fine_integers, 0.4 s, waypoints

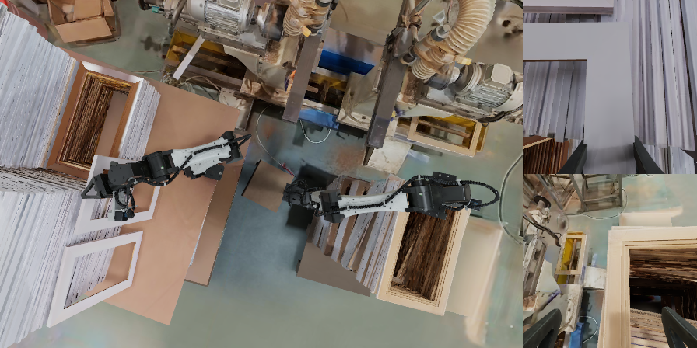R 134 -611 386, 13 -72 -68, -99 -7 -12, 93. L -172 471 429, -62 76 -17, -4 18 98, 37. Camera 5 10 1349, 3 -2 -100, 28 -96 3
13415,-61054,38552,17966,-17650,8989,9336,-17215,47068,42886,6158,-19944,-16367,3685

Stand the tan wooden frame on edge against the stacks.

12394,-60883,36760,18058,-18059,7629,9366,-17077,47116,43755,5833,-19585,-16695,0
